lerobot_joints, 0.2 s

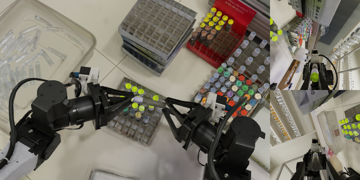R joints -3 65 29 13 -60 88, 293 -83 212, 50 84 -19, -36 0 -93, 35. L joints -16 67 28 23 42 -97, 293 12 212, 51 -84 -20, 35 -1 93, 13. Camera 52 -58 970, 33 7 -94, 22 -98 0
{"right_j1.pos": -3.3, "right_j2.pos": 65.0, "right_j3.pos": 28.8, "right_j4.pos": 12.6, "right_j5.pos": -60.0, "right_j6.pos": 87.5, "right_grip.pos": 38, "left_j1.pos": -16.3, "left_j2.pos": 67.0, "left_j3.pos": 28.2, "left_j4.pos": 22.9, "left_j5.pos": 41.6, "left_j6.pos": -96.8, "left_grip.pos": 14}

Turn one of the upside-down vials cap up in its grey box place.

{"right_j1.pos": -7.1, "right_j2.pos": 63.1, "right_j3.pos": 27.8, "right_j4.pos": 11.5, "right_j5.pos": -60.7, "right_j6.pos": 87.1, "right_grip.pos": 39, "left_j1.pos": -16.3, "left_j2.pos": 67.3, "left_j3.pos": 30.4, "left_j4.pos": 18.8, "left_j5.pos": 42.4, "left_j6.pos": -90.6, "left_grip.pos": 0}
